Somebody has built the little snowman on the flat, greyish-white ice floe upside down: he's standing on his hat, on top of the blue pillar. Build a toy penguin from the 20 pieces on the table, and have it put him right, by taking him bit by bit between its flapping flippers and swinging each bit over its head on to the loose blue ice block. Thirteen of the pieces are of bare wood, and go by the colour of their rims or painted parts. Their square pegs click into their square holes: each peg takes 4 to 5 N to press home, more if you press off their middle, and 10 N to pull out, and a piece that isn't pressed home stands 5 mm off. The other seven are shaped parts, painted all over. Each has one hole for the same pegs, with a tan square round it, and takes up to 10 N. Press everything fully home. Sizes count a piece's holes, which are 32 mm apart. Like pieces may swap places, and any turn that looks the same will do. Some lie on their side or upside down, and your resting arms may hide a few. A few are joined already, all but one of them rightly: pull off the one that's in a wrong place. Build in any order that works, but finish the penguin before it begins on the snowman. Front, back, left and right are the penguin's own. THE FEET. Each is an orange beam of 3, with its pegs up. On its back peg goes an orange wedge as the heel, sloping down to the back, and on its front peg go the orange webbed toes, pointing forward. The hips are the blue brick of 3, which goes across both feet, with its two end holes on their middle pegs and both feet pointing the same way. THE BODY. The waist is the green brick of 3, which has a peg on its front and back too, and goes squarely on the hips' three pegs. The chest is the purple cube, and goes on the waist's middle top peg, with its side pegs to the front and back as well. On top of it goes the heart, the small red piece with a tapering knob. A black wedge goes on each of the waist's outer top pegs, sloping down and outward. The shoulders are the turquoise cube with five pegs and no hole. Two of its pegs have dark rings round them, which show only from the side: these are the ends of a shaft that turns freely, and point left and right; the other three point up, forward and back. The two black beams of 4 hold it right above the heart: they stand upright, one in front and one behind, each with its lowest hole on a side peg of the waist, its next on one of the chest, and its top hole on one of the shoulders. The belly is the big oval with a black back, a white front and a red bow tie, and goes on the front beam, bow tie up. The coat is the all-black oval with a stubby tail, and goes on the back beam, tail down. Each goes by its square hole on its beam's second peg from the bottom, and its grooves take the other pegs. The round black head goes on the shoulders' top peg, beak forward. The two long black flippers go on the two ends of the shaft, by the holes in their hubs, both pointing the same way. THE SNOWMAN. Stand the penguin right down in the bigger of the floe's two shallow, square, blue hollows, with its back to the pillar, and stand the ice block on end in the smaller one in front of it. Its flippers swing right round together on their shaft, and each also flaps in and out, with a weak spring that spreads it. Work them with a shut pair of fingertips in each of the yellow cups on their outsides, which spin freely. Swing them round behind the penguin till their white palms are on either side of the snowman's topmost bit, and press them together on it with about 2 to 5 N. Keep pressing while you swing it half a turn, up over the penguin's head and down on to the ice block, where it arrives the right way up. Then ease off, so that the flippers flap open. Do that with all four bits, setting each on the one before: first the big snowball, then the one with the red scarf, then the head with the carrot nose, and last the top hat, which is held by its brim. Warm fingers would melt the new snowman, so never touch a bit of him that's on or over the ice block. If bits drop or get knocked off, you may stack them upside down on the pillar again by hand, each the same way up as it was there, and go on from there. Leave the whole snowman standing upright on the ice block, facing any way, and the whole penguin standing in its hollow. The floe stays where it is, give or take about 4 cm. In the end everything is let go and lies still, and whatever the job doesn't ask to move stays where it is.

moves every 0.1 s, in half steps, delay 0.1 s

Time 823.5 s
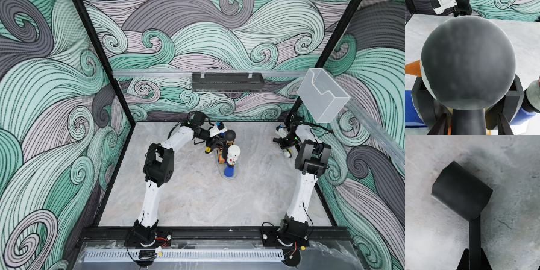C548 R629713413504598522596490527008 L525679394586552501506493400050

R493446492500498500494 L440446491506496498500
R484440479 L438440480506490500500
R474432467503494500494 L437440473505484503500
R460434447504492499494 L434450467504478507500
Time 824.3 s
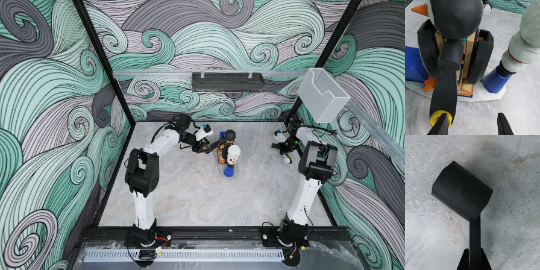C548 R621709397502599514595494531008 L506676384581558508520485403050

R448454449516484500494 L434474488502464514500
R461456473516486500494 L454474495504472510500
R456456474514484501494 L452474497504472510500
R451458468515484503494 L447476493502470511500
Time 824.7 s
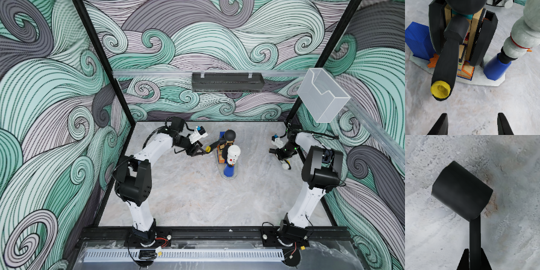C548 R615707387501599515593494535008 L498676380576564514532483407050

R440460446511482504494 L434480485499466514500
R450460464511484504494 L448474492502474511500
R450458469514484504494 L450474491502474511500
R446464462511482504494 L444482485499472511500
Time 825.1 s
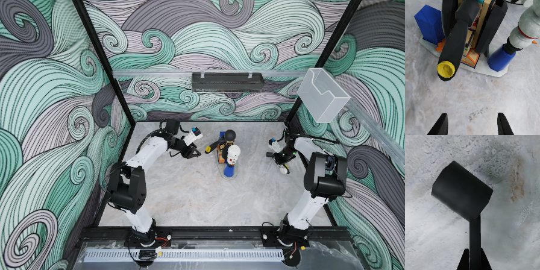C548 R608704379500599517591493540008 L491675376569569521545482412050

R435466443508480506494 L432488477496466514500
R449464462510482505494 L447482488499472511500
R448464461508482506494 L447480488499472511500
R444470453507482505494 L444486485498470513500
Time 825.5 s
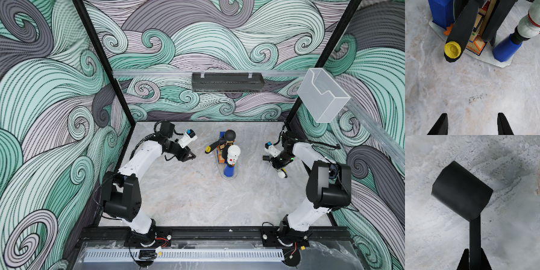C548 R601702372499598518588493546008 L484675372563573526555481419050

R432472437505480506494 L431490475495466515500
R447472454505484506494 L447484485499474511500
R448470455505484506494 L447484485499474511500
R446474449504484507494 L443488480498472513500
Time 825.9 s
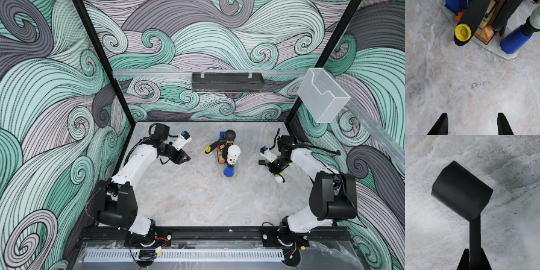C548 R594700364497598519584492553008 L477675368556577529565481427050

R434476433501482507494 L431492472493466514500
R450474451504488507494 L446486481498472513500
R450474448502488509494 L446486481498472513500
R447478442501488507494 L442490479496472514500
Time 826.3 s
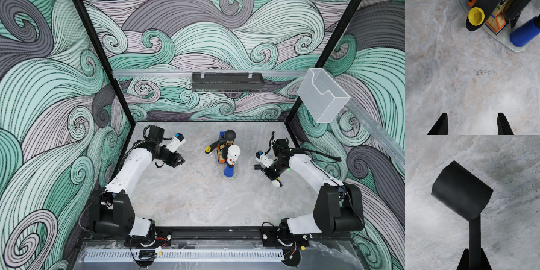C548 R586698356495598519580493560008 L470675364549581532574481436050

R434478427499484508494 L430494471493466514500
R452480444501488507494 L445490479498474513500
R454480444498490507494 L445490476498474513500
R449482441498490507494 L442492476496472514500
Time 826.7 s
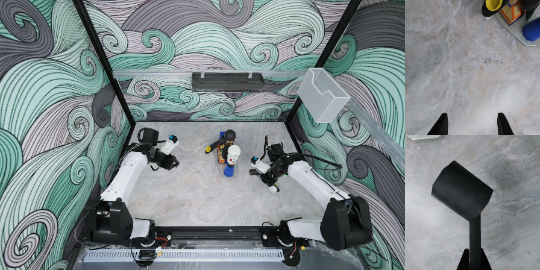C548 R579697348492598519575494566008 L462675359541585533582482446050

R437480427498484507494 L430494471492466515500
R456482443500490506494 L445492479495474512500
R457482447498492504494 L444492475496474514500
R449484447498490504494 L440494470496472514500
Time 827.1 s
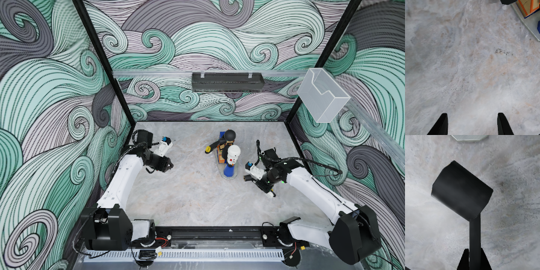C548 R570695340489598517569495572008 L455675356533588533588483456050

R432482437498486504494 L430492465495466515500
R455484454498492504494 L447490475496474514500
R454484466500496503494 L447494475496474514500
R447482472500496503494 L440496470493472514500
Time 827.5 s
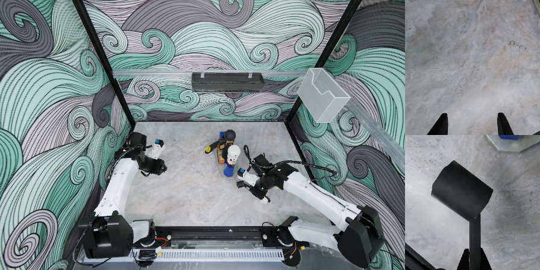C548 R561694332486598515562497579008 L448675351526591533593485467050

R423478469500490503494 L427494465493466517500
R443476483501496504494 L445492473496476514500
R440474489502498506494 L447494472495476515500
R434476488504498505494 L441494469493474517500
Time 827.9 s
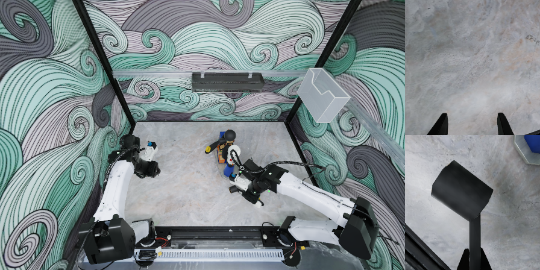C548 R551694327486598511557499582008 L441676347518594530597488480050

R413474482504492505494 L430494462492468518500
R406480492504494507494 L433494463493470517500
R403484504505500509494 L439494463493472517500
R404486512505504509494 L444494466495476515500
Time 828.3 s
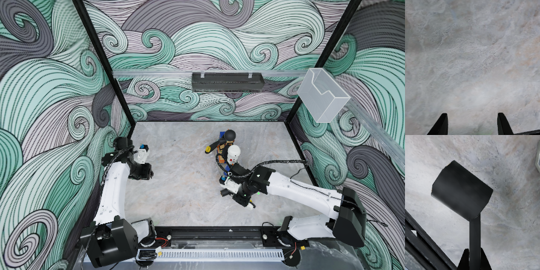C548 R539694323487599509553499585008 L432676343510596527599492494050

R401488517505504509494 L455494473496480514500
R398488520506504510494 L463492479498484513500
R398490520505504512494 L470492484498488513500
R428488515505504509494 L477492488499490511500
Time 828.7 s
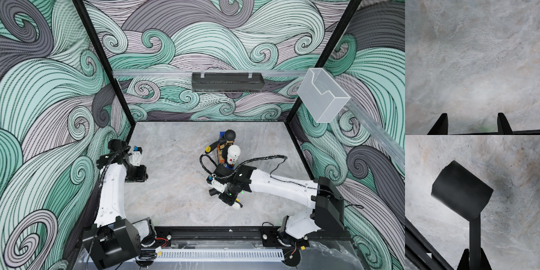C548 R525696325487599508553500585008 L427677339505597524600495502050

R428486515505502509494 L482490492501492510500
R421486513505502509494 L485490495502494509500
R404490514504500507494 L485490495504494507500
R427490510504500507494 L485488497504494507500
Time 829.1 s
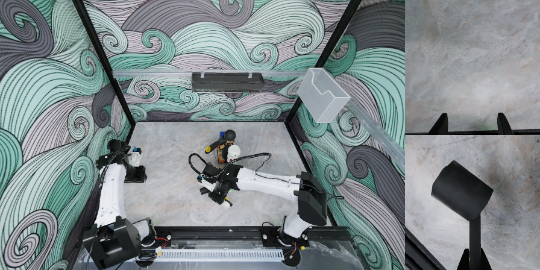C548 R514697326486599509554500584008 L427677338503597523600496503050

R430490511504502507494 L486490496504494507500
R427488510504502507494 L487488498504496507500
R408490513504502507494 L487490498504496507500
R434490507 L487488498504496507500
